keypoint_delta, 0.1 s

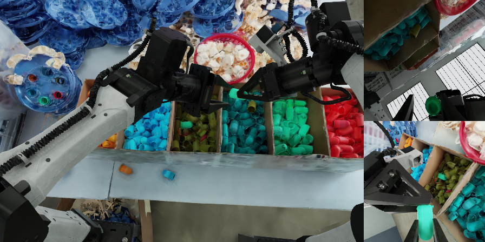R 112 490 254, -77 64 4, 61 71 36, 18. L 76 512 261, 84 53 11, 25 -55 80, 35. Camera 777, -4 93 37, 100 4 0

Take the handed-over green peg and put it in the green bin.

R531481492513518504510507503 L463484492502495510494510491
